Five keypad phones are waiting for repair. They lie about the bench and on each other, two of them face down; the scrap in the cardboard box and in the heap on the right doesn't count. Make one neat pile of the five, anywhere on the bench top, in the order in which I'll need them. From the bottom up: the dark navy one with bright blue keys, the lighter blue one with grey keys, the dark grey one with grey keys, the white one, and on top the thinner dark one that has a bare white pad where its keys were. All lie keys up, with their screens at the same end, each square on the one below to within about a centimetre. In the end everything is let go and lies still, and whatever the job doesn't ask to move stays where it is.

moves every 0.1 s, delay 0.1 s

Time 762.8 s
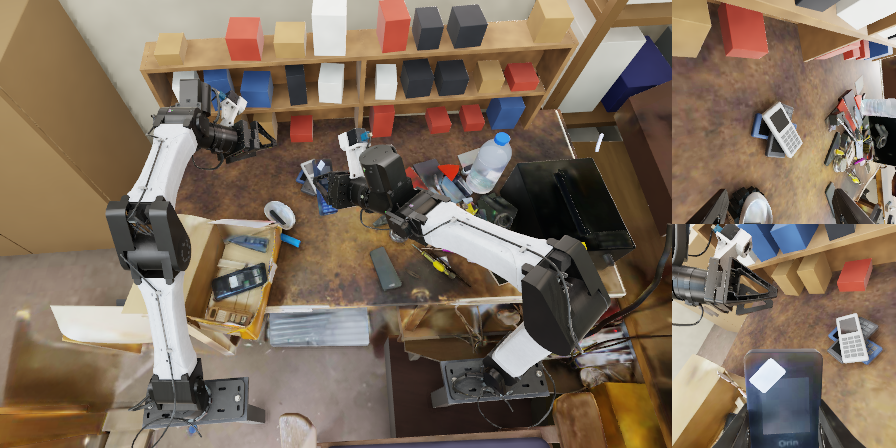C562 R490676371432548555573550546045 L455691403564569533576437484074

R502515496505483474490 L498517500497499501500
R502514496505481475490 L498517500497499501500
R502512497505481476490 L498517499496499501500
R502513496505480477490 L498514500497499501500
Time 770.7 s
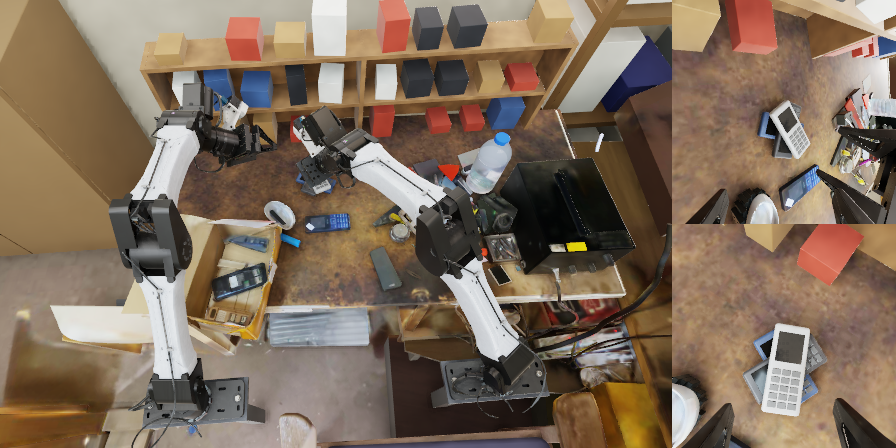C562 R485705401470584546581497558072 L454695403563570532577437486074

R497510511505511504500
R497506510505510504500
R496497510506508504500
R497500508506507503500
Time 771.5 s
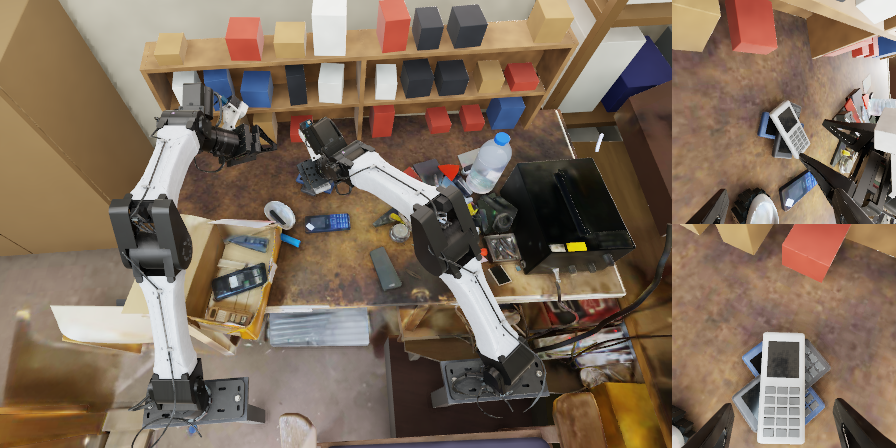C562 R485711404471581551587500549072 L454695403563570532577437486074

R498502504504505501500
R499502503503505500500
R498497504504504500500
R497496504504504500500
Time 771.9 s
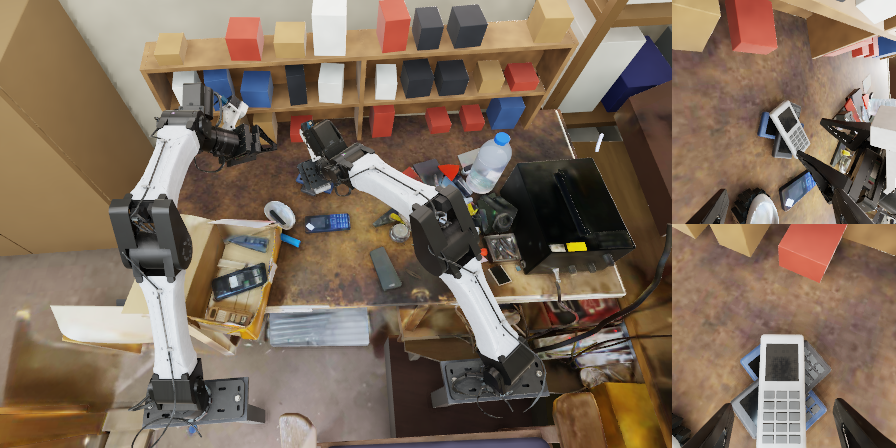C562 R485713404471580552588501547072 L454695403563570532577437486074

R497497503504503500500
R497497503503503500500
R497497503503503499500
R498497502503503499500
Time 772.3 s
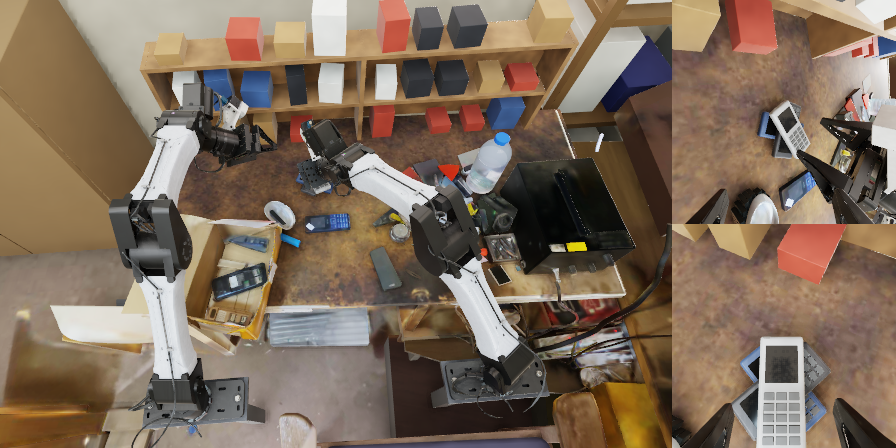C562 R485712405471580553588501547072 L454695403563570532577437486074

R498497502503503499500
R498496502503503500500
R498496502503503500500
R498496502503503499500
R498496502503503499500
R497504503503503500500
R496511504503504500500
R495516504503504500500
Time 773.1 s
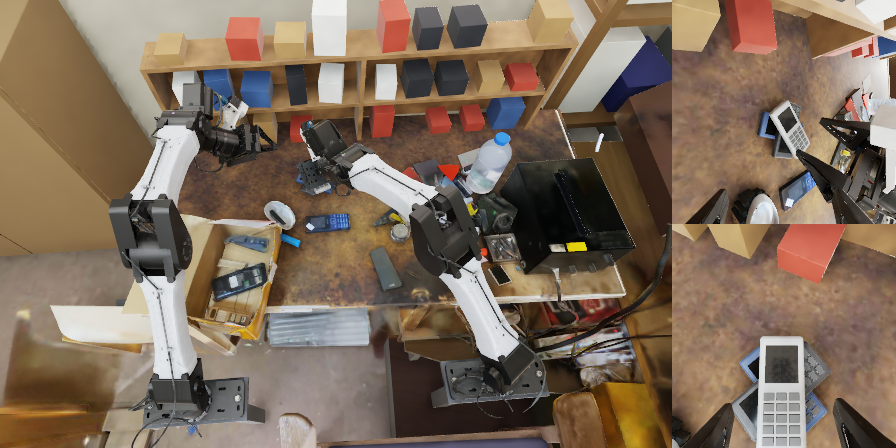C562 R485713405471580553588502547072 L454695403563570532577437486074

R496519503502504500500
R497514502502503500500
R497509503503503500500
R497506504504503500500
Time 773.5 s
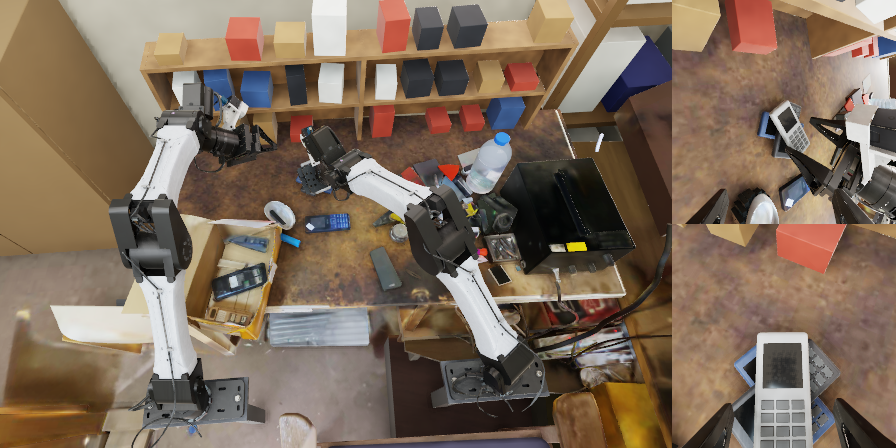C562 R484718405471580552589502546072 L454695403563570532577437486074

R497507504503503500500
R497510503503503500500
R498512503502503499500
R498509503503503499500
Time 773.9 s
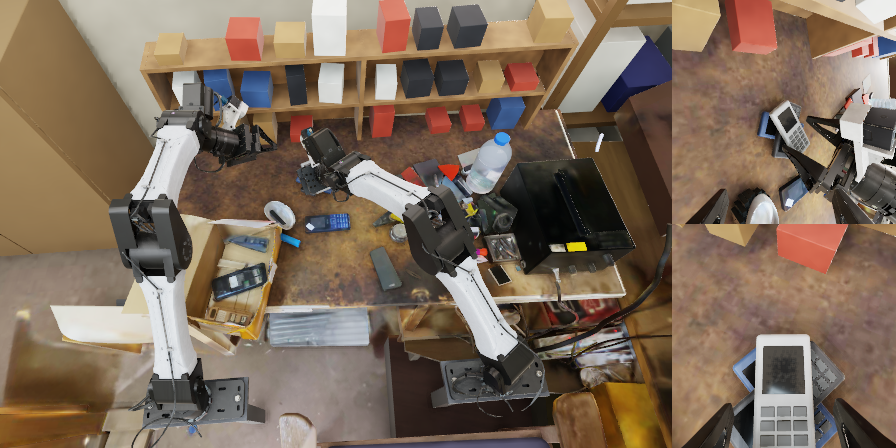C562 R484720406471579553589502546072 L454695403563570532577437486074

R498506503503503499500
R498501503503503500500
R498500502503503500500
R499500502503503500500
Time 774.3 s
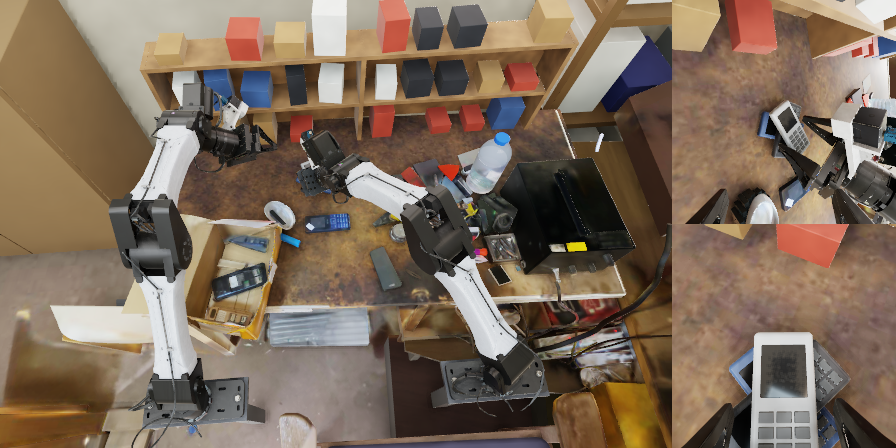C562 R484722406471580553589502546072 L454695403563570532577437486074

R499500502503503499500
R499500502503503499500
R499499502503503499500
R499499502503503499500
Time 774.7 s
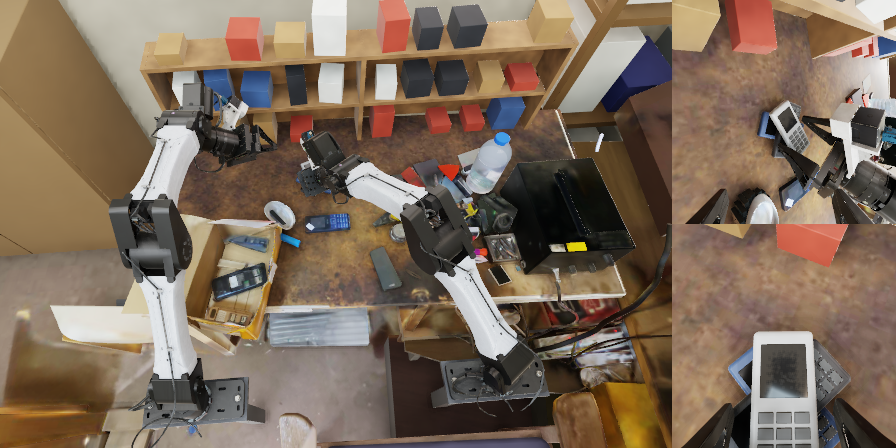C562 R484722406471580553589502546072 L454695403563570532577437486074

R498499502503503499500
R499499502503503499500
R499499502503503499500
R499499502503503499500
R499499502503503499500
R499499502503503499500
R498499502502502500500
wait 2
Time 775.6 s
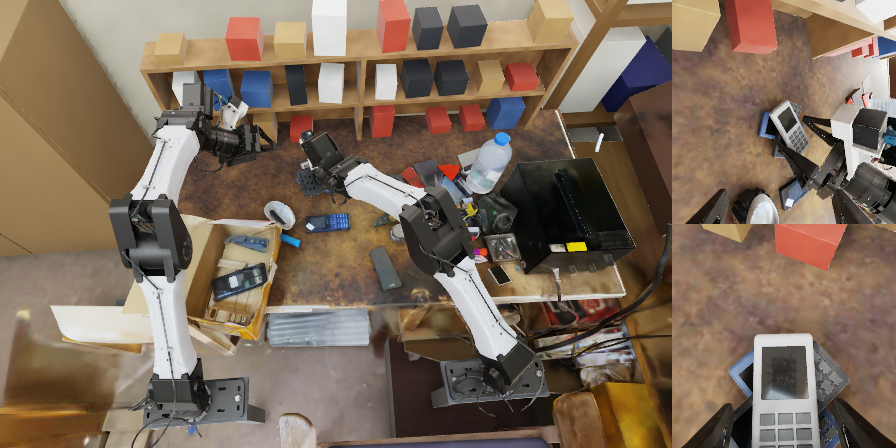C562 R483722406472579555590501545072 L454695403563570532577437486074

hold
hold
hold
hold
R500498501
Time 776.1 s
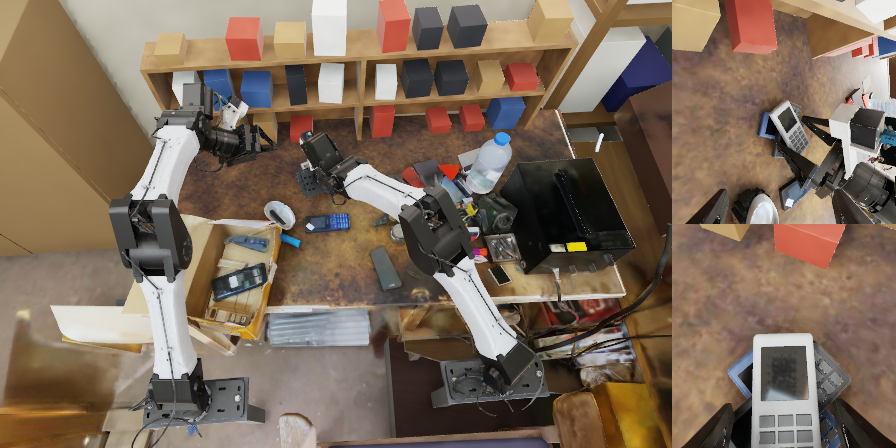C562 R483722406472579555590501544072 L454695403563570532577437486074

R500498501
R500498501
R500498501501500500463
R500498501501500500463
R500498500501500500480
